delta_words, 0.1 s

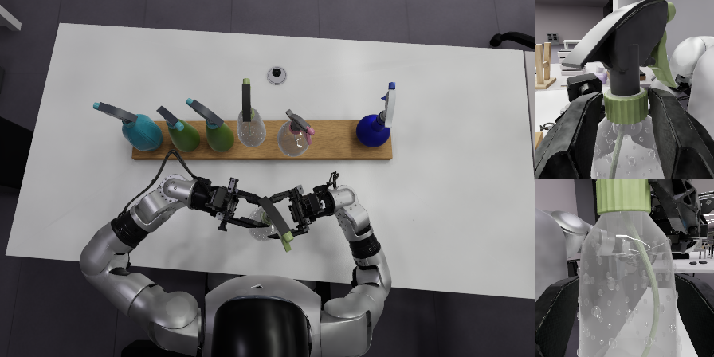R -9 624 45, -90 -34 -27, -30 4 95, 58. L -13 570 49, 96 -10 -28, -28 -3 -96, 28. Camera 859, -2 98 20, 100 2 0

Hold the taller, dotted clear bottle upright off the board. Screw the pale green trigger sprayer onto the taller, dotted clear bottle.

R right 1 away 2 tipaway 0 close 40 L left 2 up 13 tipaway 1 tipright 2 close 11
